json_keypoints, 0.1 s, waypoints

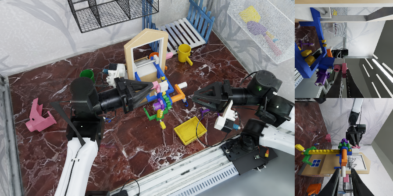R 150 -100 286, 39 92 1, -2 -1 100, 27. L 207 40 345, -2 -100 -1, 0 -1 100, 9. Camera -105 181 857, 47 -21 -86, -40 -92 0
{"right": {"points": [103.8, -211.0, 284.3, 150.8, -100.2, 262.4, 150.1, -100.6, 309.6]}, "left": {"points": [209.6, 160.1, 345.7, 207.3, 40.0, 359.6, 207.4, 40.2, 330.4]}}

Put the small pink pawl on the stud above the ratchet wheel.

{"right": {"points": [103.9, -211.1, 285.3, 150.5, -100.4, 261.9, 150.3, -100.4, 309.2]}, "left": {"points": [207.6, 159.9, 344.2, 206.1, 39.8, 353.5, 206.2, 40.0, 333.5]}}
